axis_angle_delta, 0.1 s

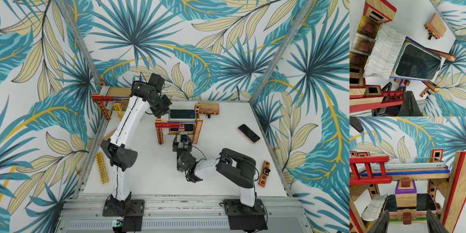R 328 9 178, 100 -2 3, -2 -100 -2, 53. L 395 83 300, 30 -44 -85, 40 -75 53, 0. Camera -114 65 896, 62 -2 -78, -1 -100 2

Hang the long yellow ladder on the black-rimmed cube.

right position: -2.3 0.0 1.0; rotation: 0.38 -0.13 0.92 0.9; gripper: 5.3
left position: -1.2 4.7 0.3; rotation: 0.95 0.12 -0.30 5.3
